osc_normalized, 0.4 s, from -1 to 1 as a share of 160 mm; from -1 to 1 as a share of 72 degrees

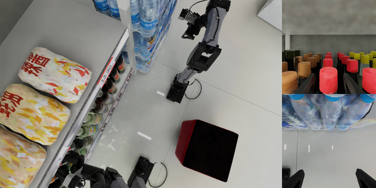R 112 -600 220, 46 -3 -89, 2 -100 5, 92. L 359 303 366, 90 -1 44, -1 -100 0, 51. Camera 128 4 957, 8 -17 -98, -90 -43 0

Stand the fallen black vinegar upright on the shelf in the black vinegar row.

[0.000, 0.000, 0.000, 0.000, 0.000, 0.000, -1.00, -0.001, -0.004, -0.001, -0.001, -0.001, -0.004, -0.12]
